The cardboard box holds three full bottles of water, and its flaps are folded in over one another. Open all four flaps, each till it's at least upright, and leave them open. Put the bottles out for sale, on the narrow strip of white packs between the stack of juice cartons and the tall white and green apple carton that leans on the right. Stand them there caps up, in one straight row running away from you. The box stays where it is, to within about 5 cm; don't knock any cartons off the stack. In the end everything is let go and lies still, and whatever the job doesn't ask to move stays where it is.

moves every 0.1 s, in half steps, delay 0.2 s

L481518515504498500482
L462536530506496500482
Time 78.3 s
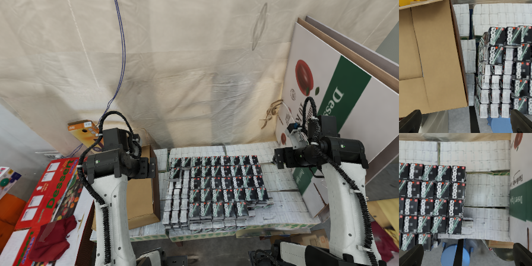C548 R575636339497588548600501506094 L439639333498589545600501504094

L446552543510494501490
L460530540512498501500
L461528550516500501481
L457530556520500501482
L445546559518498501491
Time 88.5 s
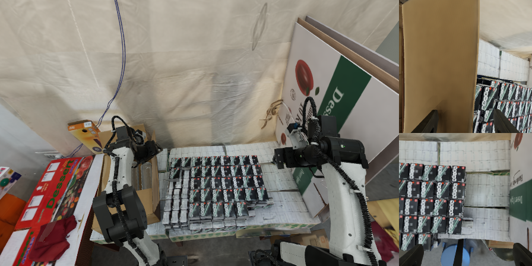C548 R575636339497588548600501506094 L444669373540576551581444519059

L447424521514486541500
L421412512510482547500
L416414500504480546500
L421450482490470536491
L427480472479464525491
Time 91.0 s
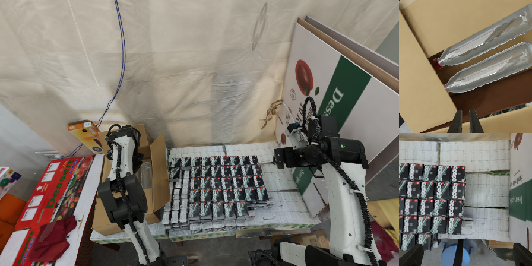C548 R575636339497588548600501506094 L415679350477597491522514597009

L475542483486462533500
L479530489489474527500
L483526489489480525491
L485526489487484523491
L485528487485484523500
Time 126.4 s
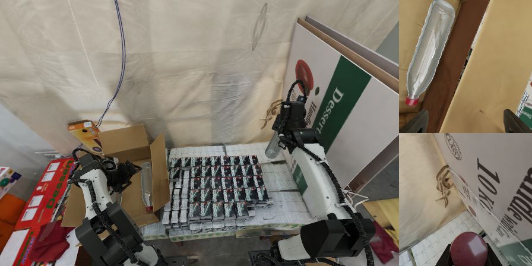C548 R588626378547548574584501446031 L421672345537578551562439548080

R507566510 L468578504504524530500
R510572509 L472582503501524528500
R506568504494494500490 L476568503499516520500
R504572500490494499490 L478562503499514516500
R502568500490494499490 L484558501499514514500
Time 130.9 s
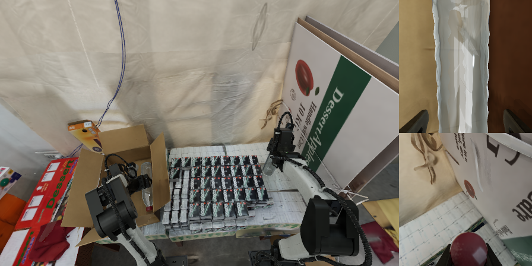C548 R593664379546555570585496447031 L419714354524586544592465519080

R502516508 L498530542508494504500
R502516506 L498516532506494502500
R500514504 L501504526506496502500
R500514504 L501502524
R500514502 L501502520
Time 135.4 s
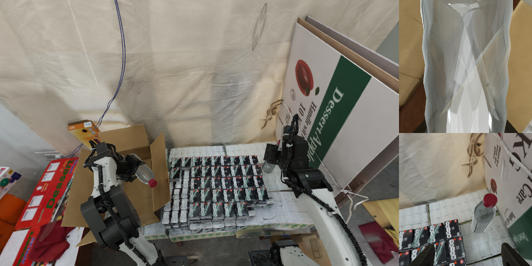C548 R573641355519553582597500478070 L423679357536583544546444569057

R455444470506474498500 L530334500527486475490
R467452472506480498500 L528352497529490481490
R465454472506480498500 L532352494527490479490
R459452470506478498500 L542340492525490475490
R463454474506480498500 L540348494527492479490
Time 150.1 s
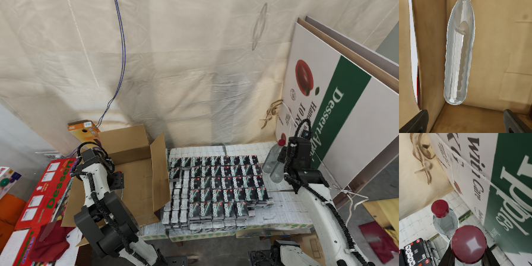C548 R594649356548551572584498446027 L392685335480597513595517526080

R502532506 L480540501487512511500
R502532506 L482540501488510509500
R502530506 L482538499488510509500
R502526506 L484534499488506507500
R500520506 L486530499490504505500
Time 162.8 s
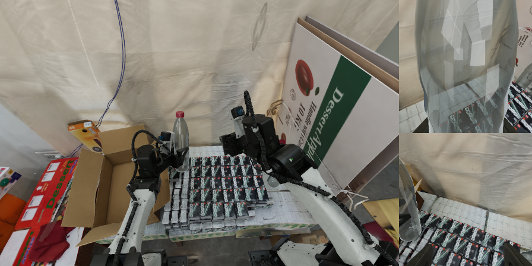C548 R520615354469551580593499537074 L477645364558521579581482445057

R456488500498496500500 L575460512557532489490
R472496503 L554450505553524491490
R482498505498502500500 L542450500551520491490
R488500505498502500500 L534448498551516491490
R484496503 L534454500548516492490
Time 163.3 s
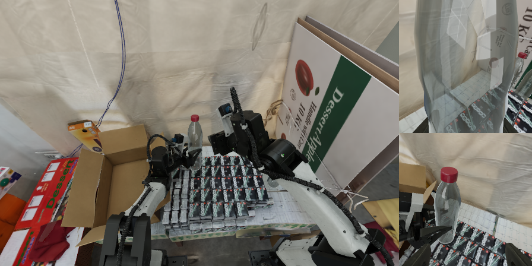C548 R511612353463551578590499544079 L490651368573510568569483429057

R482496503498500502500 L532466496542514492490
R486500503 L526468493540512494490
R490502505 L520464493538508494490
R490502503498502500500 L516462495536508494490
R488502503 L514462495536506494490
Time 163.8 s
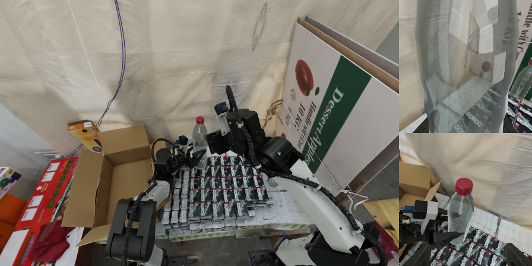C548 R508611352461551577589499546079 L496653369579502562561487422057

R490502505 L514466495534506494490
R490502505498502500500 L516470495532504494490
R496502506 L512466495530502496490
R500504506 L506464494528500495490
R500504504 L500460496528500495490
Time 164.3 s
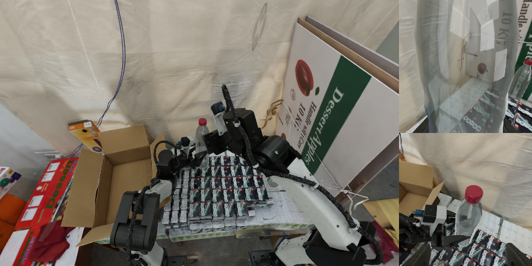C548 R505610352459551576588499548079 L499654369582498558557489419057

R500504506 L498462498528498495490
R500504506 L498464498526498495490
R500504506 L498464498526496497490
R502504504 L498466498524496497490
L498468498522496497490
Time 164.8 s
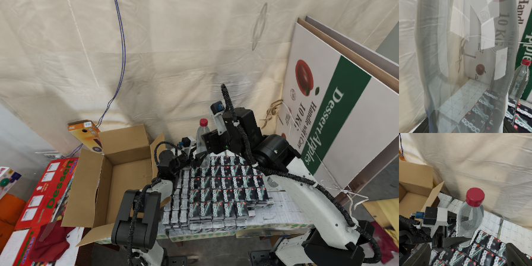C548 R505610352460551576588499548079 L500654368582497557556491418057

L498470498520498497490
L498476498516498499490
L498480500512498499490
L498488500508498498490
L498492502
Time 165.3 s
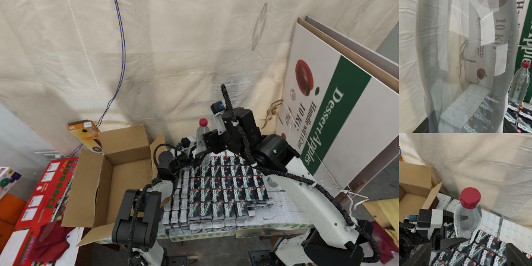C548 R506611353461552576589500546079 L500651368582492556556496417057

hold
L498502504
L498504504
L498504504
L500504504
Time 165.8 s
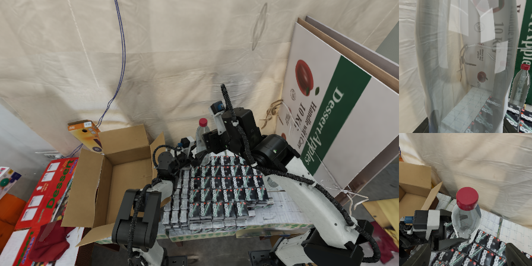C548 R506611353461552576589500546079 L500649368582489556556499417057

L500504502
hold
hold
hold
R487512525
R475524549
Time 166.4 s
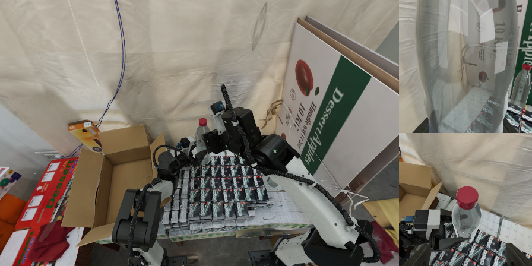C548 R505611353461552576589500546079 L500649368582489556557499418057

R475524549
R469522558
R473512565506498504500
R473502563506498506500
R473492555508496506500
R476476545510496507500
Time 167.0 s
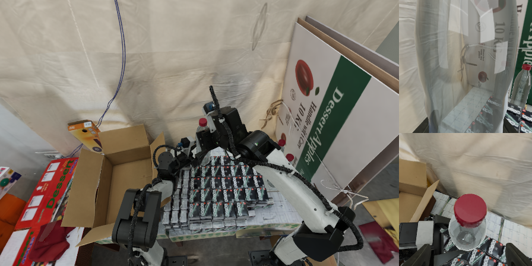C548 R501619362464555575590499545079 L500649368582489556557499418057

R480466539510496509500
R488464529510496509500
R493472520508496506500
R497480512506496504460
R497480512506496504460
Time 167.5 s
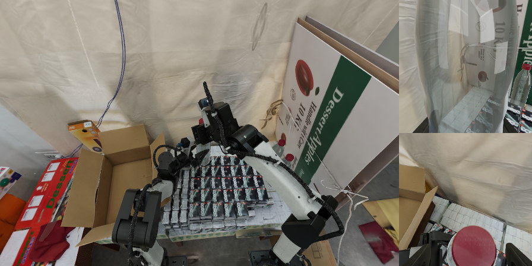C548 R497620368463554576590499544079 L500649368582489556557499418057

R495480512506496504460
R494480508506494504460
R496480508506496504463
R496480506506496504463
R498480506506498504463 L502500496
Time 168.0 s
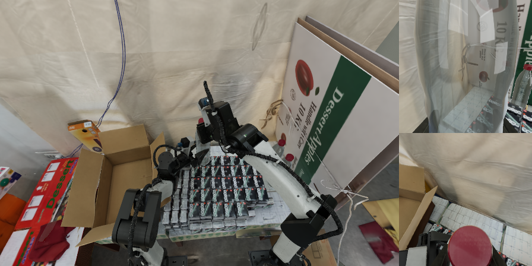C548 R497620369463554575589499545037 L499649368581489558558498418057

R498480504506498504490 L502500494
R500482502506500504490 L502500494
R500482502506500504490 L504500494500504502538
R500482502506500504490 L502500494500504502538
R500482502506500504490 L502502496500504502530
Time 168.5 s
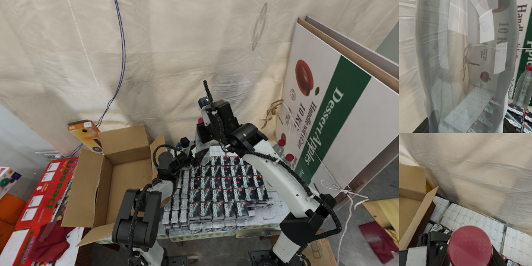C548 R497620369462554575589499546037 L499649369580489559559498419057

R500470502510502507490 L502518502490500501500
R502460502512502509490 L500526508486498501500
R504460502512502509490 L497528510486498501500
R502460502512502509490 L499528510486498501500
R502460502512502507490 L478530495486498503500
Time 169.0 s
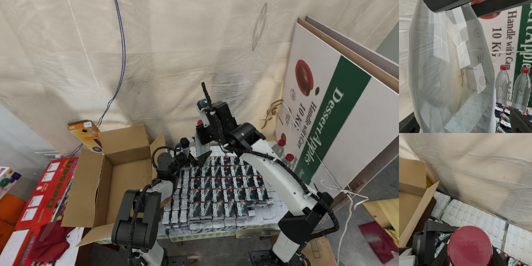C548 R496623369461558572588499547037 L500646367582485555556503417093

R504462500512502507490 L455530480486498503500
R533468488510512505490 L447522471488496503500
R561474475508520504490 L443516471490492503500
R590480463506530502490 L453512474490492505500
R576492468502526502490 L471518480488496503500
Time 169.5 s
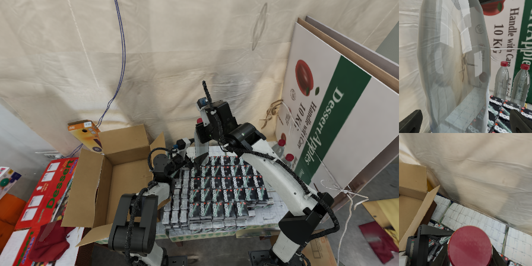C548 R496620370461554574589500547037 L495647365581488557558501418093

R578504472500528500490 L471520486484492505500
R579522474496530498490 L468522490482490507500
R590538471492534496490 L460520490479486511500
R571536478492528496490 L466522492484488509500
R575528476492530496490 L466526496482486509500
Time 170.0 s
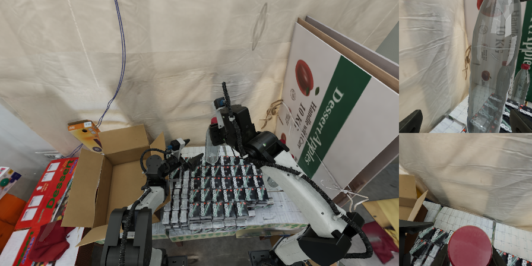C548 R509614364469549582593500536037 L490644362580490560560501420093

R582528470492532498490 L464528500480486509500
R594536463490536495490 L456520500478482509500
R578538470488530493490 L464514500484484507500
R582540470488530491490 L464506504486484509500
R586544470488532493490 L460504508486482509500
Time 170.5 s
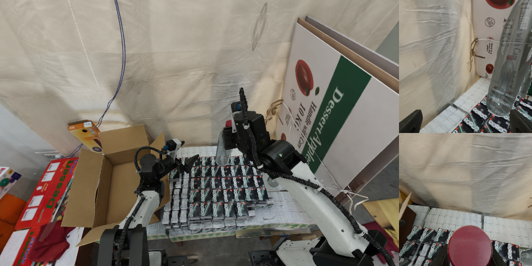C548 R523613358482547586598501520037 L484643359576499565565499424093

R596552463486536493490 L452500508485480511500
R578548470486530491490 L462502506488484509500
R580546468486532491490 L462504504488484509500
R582548468486532491490 L460506504486482509500
R594554465484536491490 L452502504483480511500
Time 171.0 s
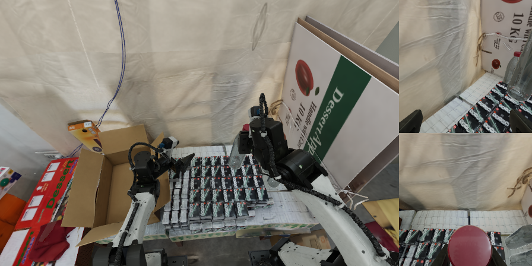C548 R537613353495546589600502505037 L480641359571507570570499428093

R576554472483530489490 L462498502488484509500
R580552468483532489490 L462500502488484509500
R582554468482534491490 L458506500485484511500
R594556463482536493490 L450504501483482511500
R576556468482530491490 L460502500488486509500
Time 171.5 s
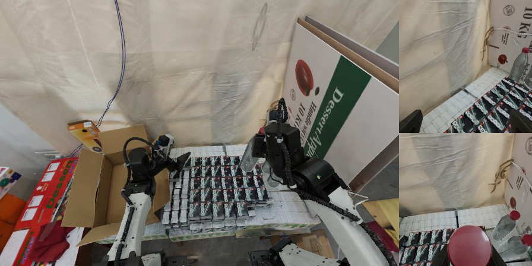C548 R548612348506545589600503492037 L475639359567513573574499433093

R578556466481532489490 L462502498488486509500
R578556466480532491490 L460504496483486511500
R590558465480536491490 L452498498483484513500
R572558472478530491490 L462498498488488509500
R572558468478528491490 L462506496486488509500
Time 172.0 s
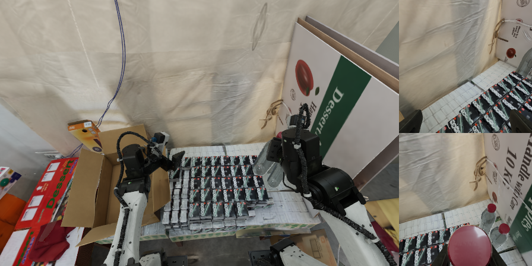C548 R562612343519544588597504477037 L469638359560522577579498438093

R574558468478528493490 L460510494482488509500
R586560464478532493490 L452502496481486511500
R586574466478532495490 L462504498486488509500
R576590472476526495490 L474518501488492505500
R551590487476516497490 L484530501488494503500
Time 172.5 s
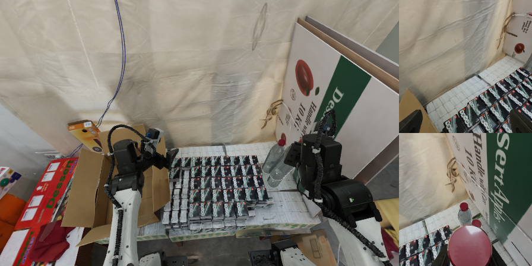C548 R580613335539543581589505455037 L462633358553530579583501444093

R532600506480506497490 L486528503490494501500
R519604519486498499490 L486524505492494502500
R515606523488496501490 L486520505492496502500
R515606523488496499490 L488518505494496500500
R513600525492496500490 L492514506494498500500
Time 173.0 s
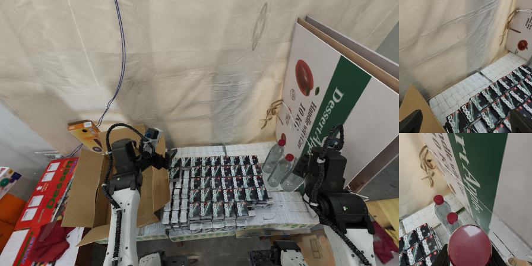C548 R590627330548548574584501445037 L461634357552533579584501445093

R511596525494496500490 L496506502
R509572520494496500490
R507562518494496500490
R507556516 L500496502
R507558514 L502496502
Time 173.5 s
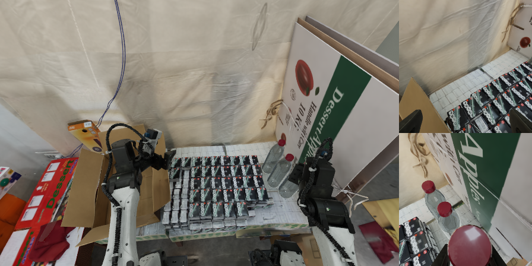C548 R593641332547550573584499446037 L460637358550536578584499446093

R505560510494498500490 L502496502
R505558510492498500490 L502494500
R504552508492498500490 L502494500
R504548508492500502490 L502496500
R504546506494500502490
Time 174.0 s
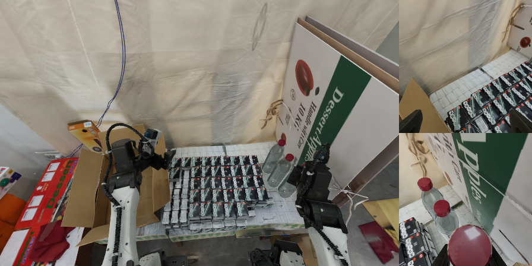C548 R595647334547548574584500446037 L459637358550536578584499446093

R504548506494500502490
R504548504492500502490
R502544504490498501490
R500538504492498502490
R500534504492498502490
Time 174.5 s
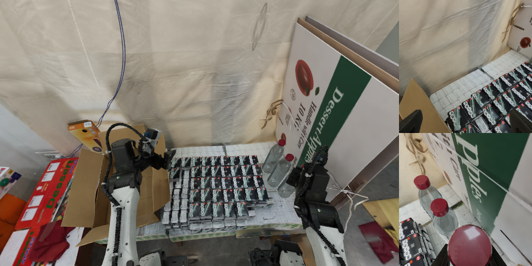C548 R595650334548548574584500446037 L459636358550536579584499446093

R500536504492498502490
R500536502490498501490
R500536502490500501490
R500532500490500501490
R500524500492500502490
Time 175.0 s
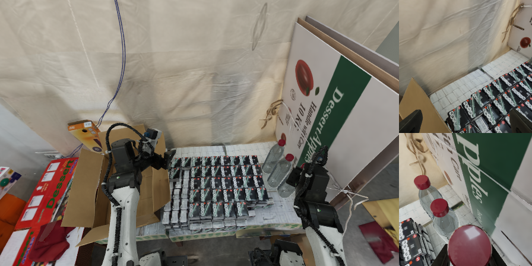C548 R595651335547548574584500446037 L459636358550536579584499446093

R500516502
R500512502
R500510502
R500506500
hold
